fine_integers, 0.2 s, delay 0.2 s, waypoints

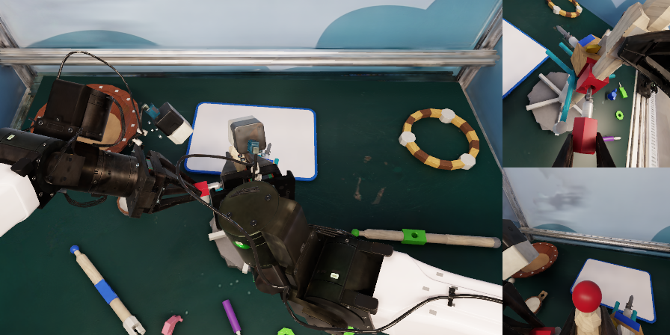R 295 22 276, 94 26 -24, 26 -96 -1, 18. L 282 97 213, 10 -83 -55, -84 -37 40, 23. Camera 4 10 703, 54 -1 -84, -1 -100 1
29537,2233,27642,-23263,-3073,-18228,1813,28249,9665,21334,19884,-10275,6794,2280

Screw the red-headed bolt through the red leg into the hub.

29521,2297,27669,-23282,-3100,-18237,0,28049,9666,20934,19866,-10367,6739,0
